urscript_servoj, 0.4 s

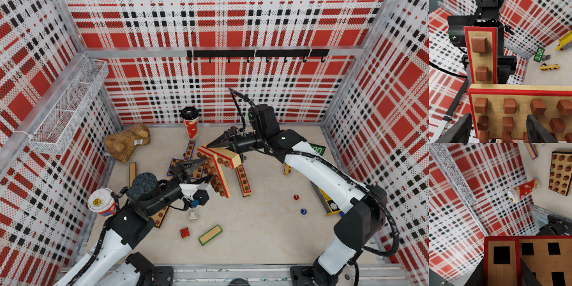R joints 34 99 96 -28 -53 88, 303 65 352, -3 95 -31, -39 -29 -87, 31. L joints -34 44 41 2 18 61, 230 85 355, 61 -79 -2, -40 -29 -87, 59. Camera -122 57 899, 64 0 -77, -1 -100 -1
servoj([0.5973, 1.7256, 1.6736, -0.4863, -0.9231, 1.5365]) # right
rq_move(169) # right
servoj([-0.5979, 0.7738, 0.7069, 0.0429, 0.3143, 1.0674]) # left
rq_move(92) # left

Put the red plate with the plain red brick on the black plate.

rq_move(208) # right
servoj([-0.6101, 0.7738, 0.7135, 0.0429, 0.3054, 1.0674]) # left
rq_move(91) # left
